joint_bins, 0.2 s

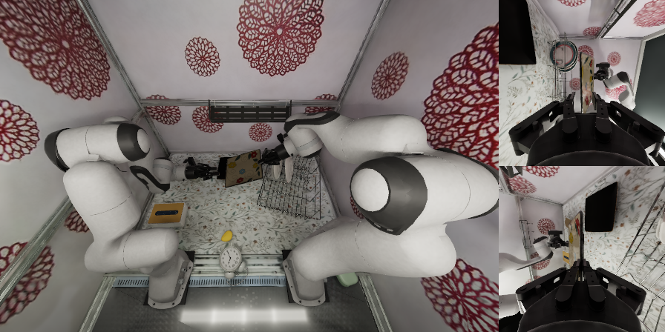R joints 30 -14 -25 -146 57 122 -77, 419 -121 269, 0 78 -62, -1 -62 -78, 5. L joints 7 23 4 -138 -81 81 27, 420 130 197, 0 -100 6, 0 6 100, 35. Camera -127 -51 896, 64 -1 -77, -1 -100 0

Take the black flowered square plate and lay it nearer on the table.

130 130 128 127 135 129 122 0 128 128 128 128 128 128 128 104
